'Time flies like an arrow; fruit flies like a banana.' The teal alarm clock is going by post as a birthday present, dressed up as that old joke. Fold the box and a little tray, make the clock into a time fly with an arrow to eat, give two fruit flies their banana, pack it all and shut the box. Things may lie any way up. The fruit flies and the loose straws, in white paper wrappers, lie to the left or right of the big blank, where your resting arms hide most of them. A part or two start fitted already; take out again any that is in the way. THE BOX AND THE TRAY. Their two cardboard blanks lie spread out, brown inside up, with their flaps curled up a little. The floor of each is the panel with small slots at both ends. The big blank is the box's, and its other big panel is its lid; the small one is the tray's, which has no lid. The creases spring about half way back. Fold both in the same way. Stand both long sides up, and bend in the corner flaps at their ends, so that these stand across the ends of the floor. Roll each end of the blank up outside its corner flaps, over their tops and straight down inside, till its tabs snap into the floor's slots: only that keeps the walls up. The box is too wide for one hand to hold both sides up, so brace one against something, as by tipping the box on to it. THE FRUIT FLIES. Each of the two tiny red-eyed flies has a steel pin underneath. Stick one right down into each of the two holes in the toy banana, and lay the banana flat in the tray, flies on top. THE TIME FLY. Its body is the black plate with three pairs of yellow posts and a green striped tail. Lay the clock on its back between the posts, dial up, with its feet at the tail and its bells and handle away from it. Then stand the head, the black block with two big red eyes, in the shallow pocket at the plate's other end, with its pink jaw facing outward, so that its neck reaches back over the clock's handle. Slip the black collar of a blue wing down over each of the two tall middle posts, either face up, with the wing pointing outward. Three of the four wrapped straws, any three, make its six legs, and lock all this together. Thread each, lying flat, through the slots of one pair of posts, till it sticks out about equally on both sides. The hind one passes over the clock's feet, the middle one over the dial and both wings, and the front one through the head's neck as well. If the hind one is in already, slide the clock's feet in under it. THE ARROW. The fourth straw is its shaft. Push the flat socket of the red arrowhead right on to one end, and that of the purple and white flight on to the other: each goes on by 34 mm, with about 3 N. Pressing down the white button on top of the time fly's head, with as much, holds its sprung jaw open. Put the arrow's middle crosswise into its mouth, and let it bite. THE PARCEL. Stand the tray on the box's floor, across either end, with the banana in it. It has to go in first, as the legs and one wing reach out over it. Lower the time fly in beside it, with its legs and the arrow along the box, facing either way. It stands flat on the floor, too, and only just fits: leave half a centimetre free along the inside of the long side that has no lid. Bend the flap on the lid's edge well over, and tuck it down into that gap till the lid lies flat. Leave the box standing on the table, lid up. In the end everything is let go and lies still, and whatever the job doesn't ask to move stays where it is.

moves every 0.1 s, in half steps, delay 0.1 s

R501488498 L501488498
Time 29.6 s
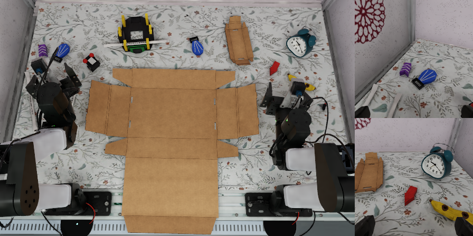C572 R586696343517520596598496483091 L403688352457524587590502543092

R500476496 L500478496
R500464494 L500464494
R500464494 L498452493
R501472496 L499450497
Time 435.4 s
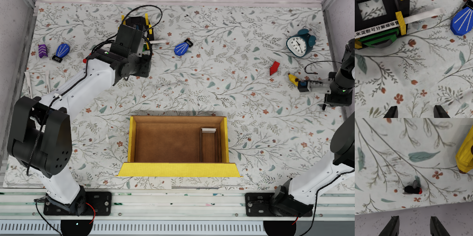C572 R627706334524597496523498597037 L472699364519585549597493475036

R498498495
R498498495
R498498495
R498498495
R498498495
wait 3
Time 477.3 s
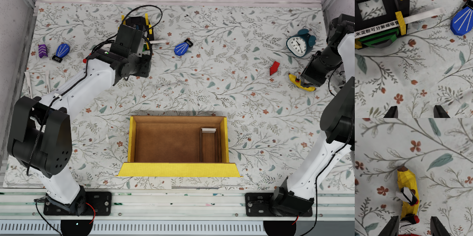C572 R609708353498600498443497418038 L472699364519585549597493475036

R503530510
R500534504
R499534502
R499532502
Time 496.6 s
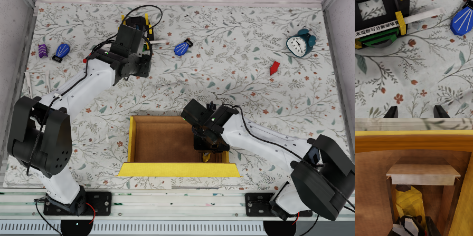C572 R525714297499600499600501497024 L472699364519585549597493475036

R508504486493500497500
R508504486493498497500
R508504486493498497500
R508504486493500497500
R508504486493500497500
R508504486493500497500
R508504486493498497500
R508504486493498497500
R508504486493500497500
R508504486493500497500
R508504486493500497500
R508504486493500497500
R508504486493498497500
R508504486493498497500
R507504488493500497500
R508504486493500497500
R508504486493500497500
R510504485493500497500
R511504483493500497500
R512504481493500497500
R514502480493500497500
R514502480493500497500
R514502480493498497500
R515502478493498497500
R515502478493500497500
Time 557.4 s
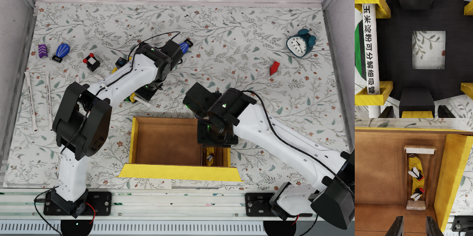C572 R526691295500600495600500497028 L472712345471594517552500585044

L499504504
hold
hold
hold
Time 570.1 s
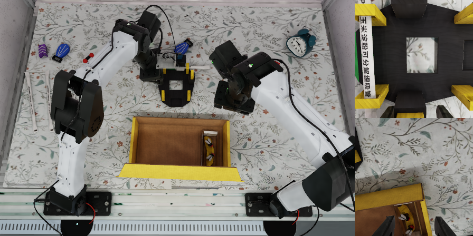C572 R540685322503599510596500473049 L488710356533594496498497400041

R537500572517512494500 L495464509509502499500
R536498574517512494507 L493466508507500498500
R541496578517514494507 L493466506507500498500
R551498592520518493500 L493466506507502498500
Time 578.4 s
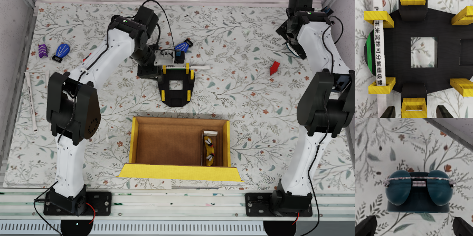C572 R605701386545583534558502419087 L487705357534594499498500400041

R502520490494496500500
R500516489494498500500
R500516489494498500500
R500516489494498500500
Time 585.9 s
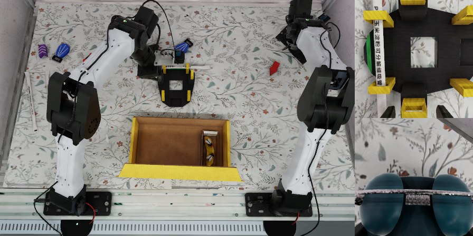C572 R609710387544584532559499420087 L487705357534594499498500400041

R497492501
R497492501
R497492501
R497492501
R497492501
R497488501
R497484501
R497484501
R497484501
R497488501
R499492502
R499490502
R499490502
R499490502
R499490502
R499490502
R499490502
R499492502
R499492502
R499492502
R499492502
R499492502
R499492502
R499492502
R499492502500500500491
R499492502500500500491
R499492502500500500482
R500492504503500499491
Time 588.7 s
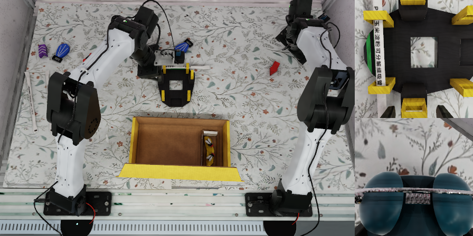C572 R608710386544584531560499420086 L487705357534594499498500400041

R502492505503502499491
R502492505503502499491
R502492505
R502494505
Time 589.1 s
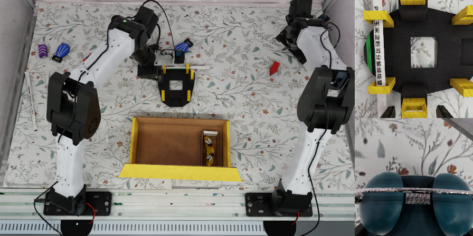C572 R608710386543585531560498420085 L487705357534594499498500400041

R502492507
R502492507
R502492507
R503494508
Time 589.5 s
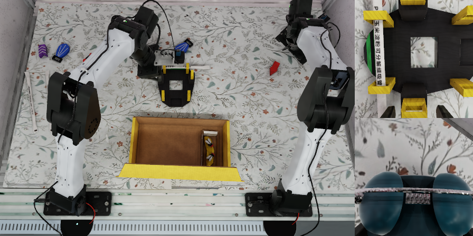C572 R608710386543585530560498420085 L487705357534594499498500400041

R503494508
R504494506
R502496505
R502498505
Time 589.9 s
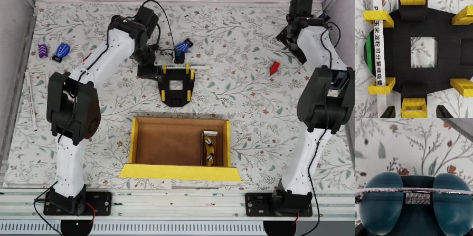C572 R608710386543585531560498420085 L487705357534594499498500400041

R502498505
R502498505
R502496505
R502498505
R502498505
R502498505
R503498503
R502498505
R491456501503502503490 L475470499
R480414497505504508490 L448438497
R457414488506506517490 L421440500
R436430476507508526490 L408446499
R419458465505508532490 L409454491
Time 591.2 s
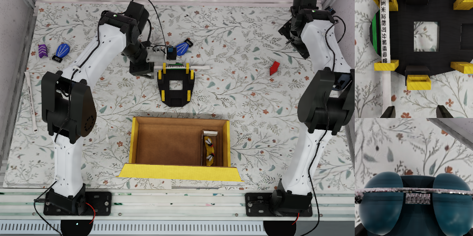C572 R606701387540586532558503419085 L479702359533594499500499400041

R408486461501508537490 L444464485503506499500
R406504456498510540490 L477472481501508498500
R414514455497510537490 L501476481501508496500
R414512455497512537490 L509478482503506497500
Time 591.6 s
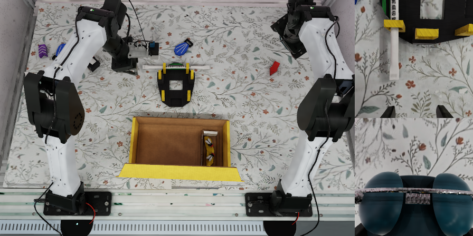C572 R593695382527590534554515417085 L468699360533595499501499400041

R413506454496514539490 L510476485503506497500
R419502459497514537490 L510478485503504497500
R416500455496514539490 L509476486503504497500
R415504448494514538490 L509476486503504497500
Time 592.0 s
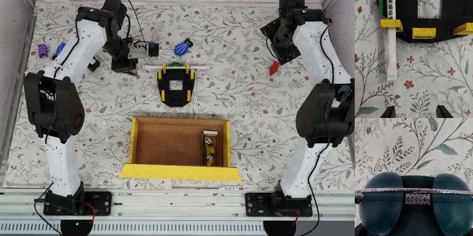C572 R581695377513594533547523415085 L468700360533595499500499400041

R420506451490512537490 L509476486503504497500
R417504447488514536490 L509476486503504497500
R415504448488514538490 L509476486503504497500
R422508445485514535490 L509478488
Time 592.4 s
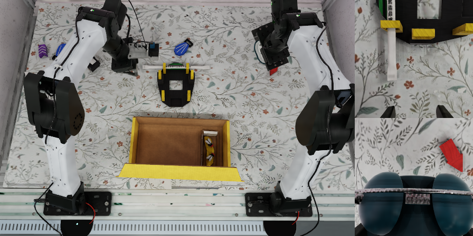C572 R571694372501595531539528412085 L468699359533595499500499400041

R420506440482514536490 L505484491
R418504439480516537490 L502494494
R426506440481514533490 L500500496
R424504435478514535490 L499502497
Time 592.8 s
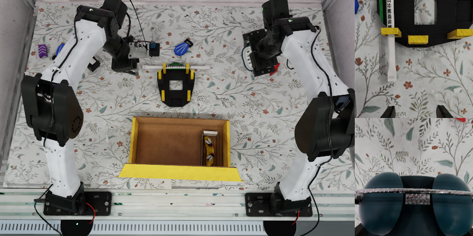C572 R558693364486596525527528408085 L469696358534594500498501400041

R421506432476516536490
R428504436477514532490
R425504433473514532490
R424504429470514534490
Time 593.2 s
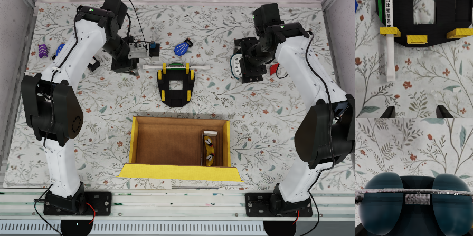C572 R549693358475595520518525405085 L469696358534594500498501400041

R434506432470514529490
R431506427467514530490
R428504424465516531490
R437506429468514528490
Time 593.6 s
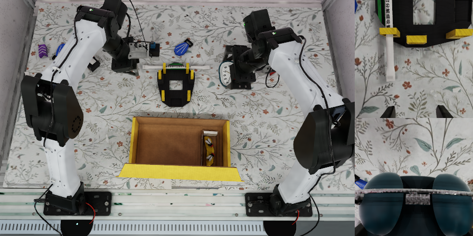C572 R539692350464592513510518402085 L469696358534594500498500400041

R441528435469512527490
R448546446472510524490
R456554453475510521490
R468556466483506517490
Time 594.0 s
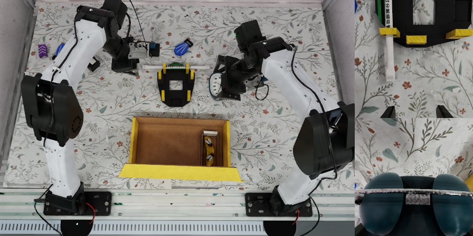C572 R530696341454589503502505400085 L469696358534594500498500400041

R477550481489504513490
R485546488492502510490
R489544489493500508490
R490546486491500507490
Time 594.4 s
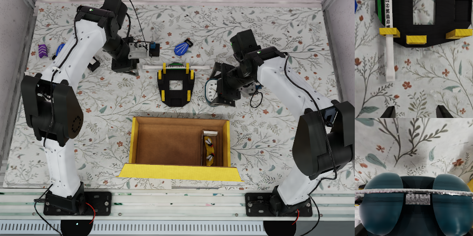C572 R528701339451587503499503400085 L469696358534594500498500400041

R491546484487500506490
R492544482487500506490
R493544480485498505490
R493548478485498505490
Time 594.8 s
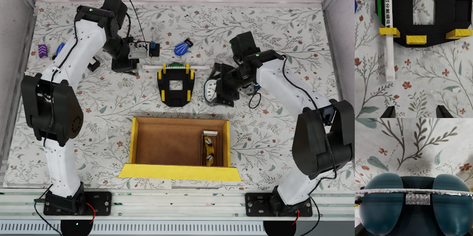C572 R527703341450587505499505400085 L469696358534594500498500400041

R494552476484498503490
R495548474484498503490
R495542474484498503490
R495536474486498503490
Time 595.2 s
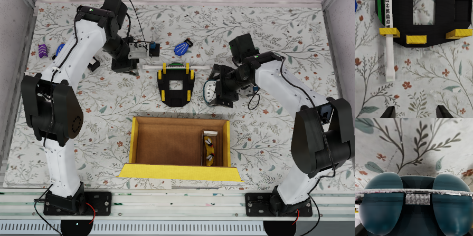C572 R527705341450586505499505400085 L469696358534594500498500400041

R495536474486498503490
R495536474484498503490
R495532474484498503490
R495532474484498503490
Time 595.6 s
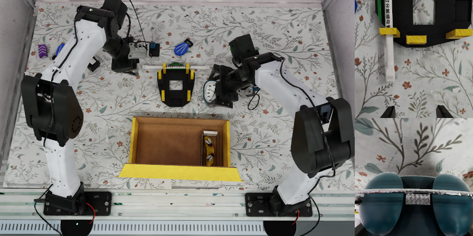C572 R527706341450586505499506400085 L469696358534594500498500400041

R495532474484498503490
R495532474484498503514
R495532474484498503507
R495532474484498503505
R498532476485500501500
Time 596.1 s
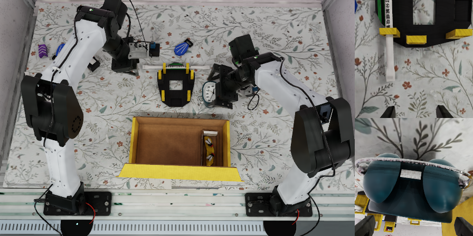C572 R527706340449586504499505400090 L469696358534594500498500400041

R500526478487500499500
R503520482490500498500
R505520481491500496500
R506520483491500496500
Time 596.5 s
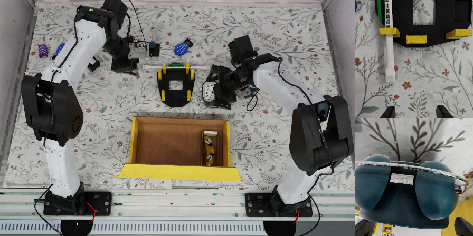C572 R526707340447585503500504400091 L469696358534594500498500400041

R507520481491500496500
R507520481491500496500
R506520483491500496500
R509520482489502494500
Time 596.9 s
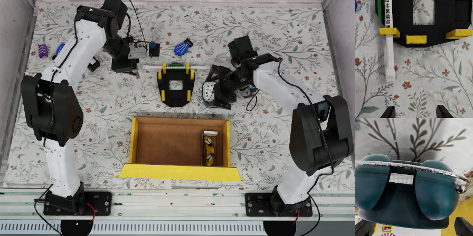C572 R526707340447584503500504400091 L469696358534594500498500400041

R509520482489502494500
R508520484489502494500
R508520484489502494500
R509520482489500494500
R509520482489500494500
R509520482489502494500
R509520482489502494500
R522496483489502494500 L515474493499488504500
R534470483489502494500 L532446489498478506500
R547444484489500494500 L545444487499468508507
R556422487493500495500 L549452489502460511507
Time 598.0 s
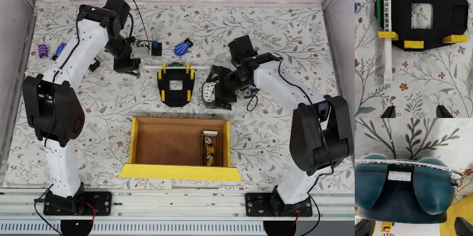C572 R526707340447585502500502400091 L471695357533594499501498400041

R552418492 L533472487499460513505
R565434492 L524480492501458513505
R578458491501498496500 L523482496502456511505
R595476493 L525482497504456512500
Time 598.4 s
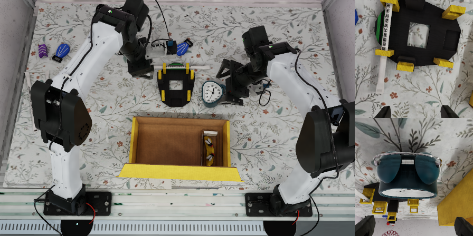C572 R535698340448586500498499400091 L480691353529596501516496401051

R598482494 L530482499507456509505
R596482494501494496500 L532482499510456508500
R594482495503492497500 L532482501511456506500
R593484490503492497500 L531482503511454506500
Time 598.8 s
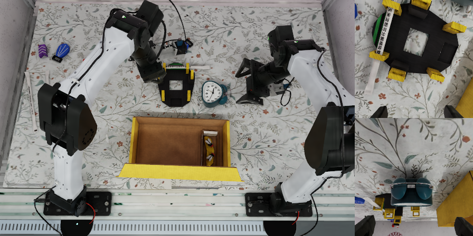C572 R548697340449586500496498400091 L485691351524597503531496405056

R594492484501492498500 L533482504513454505500
R593496480498492499500 L533482504514454503500
R593498480497492501500 L535482503516454502508
R593498480497492501500 L535480505517454500508
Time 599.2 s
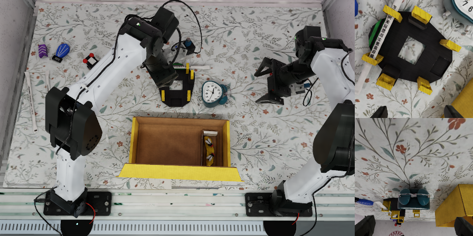C572 R563696340449586502496500400091 L492691348520598508547497412056

R587500479497490501500 L532480506517454500505
R556498481497490501500 L539478504519450496505
R528496483496490499500 L545478500519444494505
R508496484496492499500 L551478496520440493506
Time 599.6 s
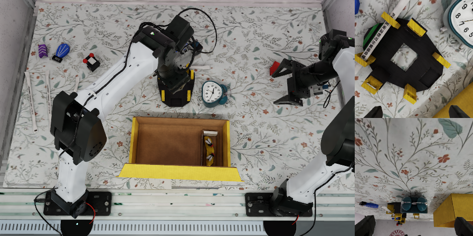C572 R577696339448585503496501400091 L499692345516598514564501423068

R502494488496494499500 L555476495523438490500
R504496489496496499500 L553476496524436488506
R504496491496496499500 L550476498523436485505
R504496491 L549474499524436481507
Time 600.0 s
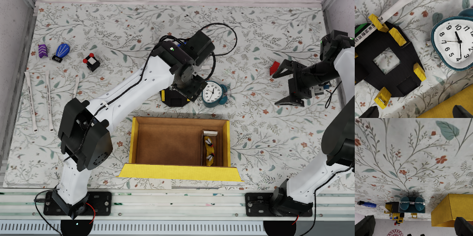C572 R578696339448585502498501400091 L509692339514597522580502440075

R504496491 L549474499525436479500
R504496491 L548474497526438476506
R504496491 L549472495525438473500
R504496491 L548474497526440471506
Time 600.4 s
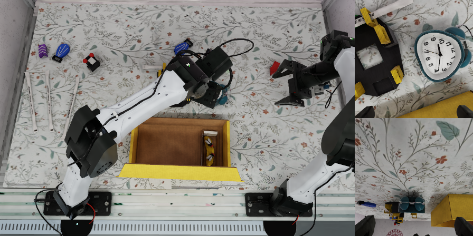C572 R578696339448585502498501400091 L517692334514594530592499462083

R504498491 L545472500526442471500
R505500493 L533472508524452475500
R504502495 L523480513520460480500
R503502497 L516486519519468484500
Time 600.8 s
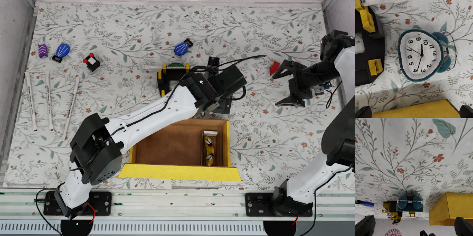C572 R578696338447585500499500400091 L525693329515591538598492481088

R503502499 L512492519518474487500
R504502500 L510496519517478489500
L510498519516480491500
L511500515516482491500
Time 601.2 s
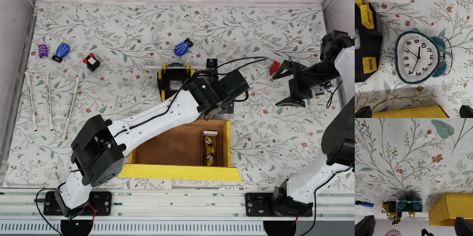C572 R578696338448585500500499400091 L526694329516590542599487490088

L511500515516482491500
L509504516515484493500
L508498518515486495500
L506494519514488497500
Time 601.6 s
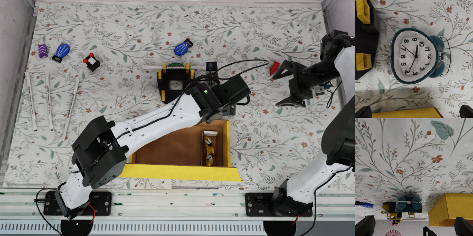C572 R578696338448586500500499400091 L528695329516589543599485494088

L503494520513490499500
L501494520513492499500
L501494520513492499500
L501494520513492499500
